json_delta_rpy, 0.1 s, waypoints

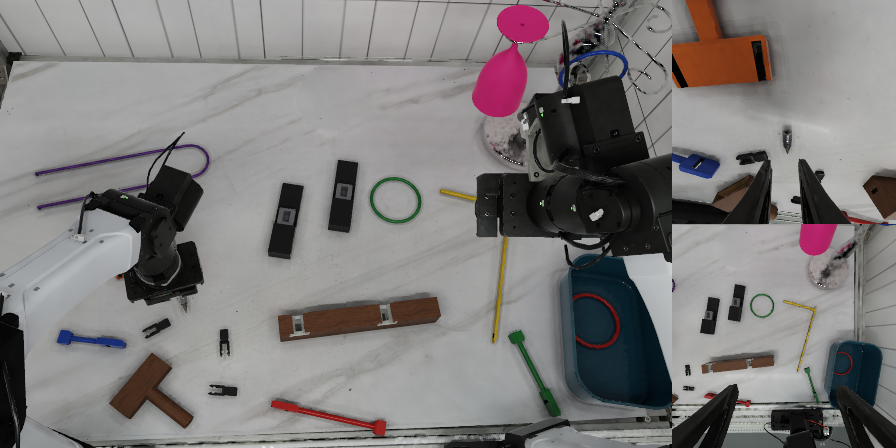R 278 -251 301, 43 -3 -90, -1 -100 2, 92. L 262 199 49, -1 0 -100, 28 -96 0, 25. Camera 0 11 849, 42 -7 -90, -3 -100 6

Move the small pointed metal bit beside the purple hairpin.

{"right": {"position": {"x": -0.3, "y": 0.5, "z": 0.3}, "rotation": {"roll": 0.2, "pitch": 0.2, "yaw": 0.7}}, "left": {"position": {"x": 3.9, "y": -2.1, "z": -22.0}, "rotation": {"roll": -1.1, "pitch": -2.3, "yaw": 0.0}, "grip": 0.27}}
